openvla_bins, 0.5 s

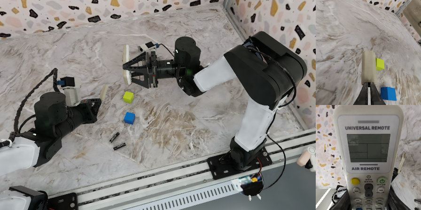R -92 -100 669, -100 8 -3, 2 52 85, 48. L -197 -10 713, 41 -44 80, 86 -10 -50, 5. Camera 698, 0 -50 -86

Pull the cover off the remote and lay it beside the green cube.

128 128 128 128 128 128 12 127 139 147 129 83 169 7
